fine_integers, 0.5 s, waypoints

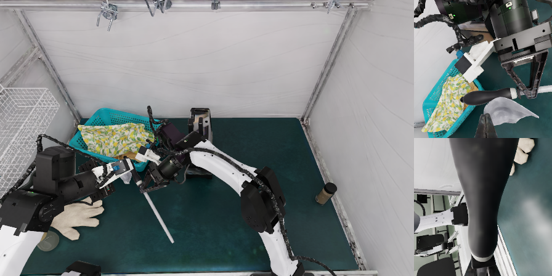R 235 140 210, -44 75 -49, 46 -29 -84, 10. L 241 193 303, 67 -46 -58, -74 -40 -54, 0. Camera -127 -46 878, 65 -1 -76, -2 -100 1
23488,13951,21025,-19360,-7951,1673,980,24116,19306,30261,-21639,16839,-14084,0

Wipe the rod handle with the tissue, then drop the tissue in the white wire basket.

23234,15356,22527,-18396,-7972,1842,0,24048,19387,30458,-21627,16796,-14025,0
